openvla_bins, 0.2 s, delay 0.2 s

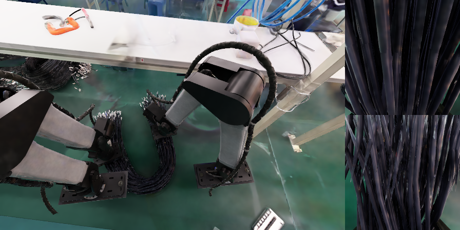R -52 87 695, -19 28 94, 94 -21 25, 66. L -266 192 629, -8 47 88, 91 -31 26, 66. Camera 706, 5 -54 -84

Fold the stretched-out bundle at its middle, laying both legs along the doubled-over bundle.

128 128 128 128 128 128 69 128 125 128 130 128 128 68
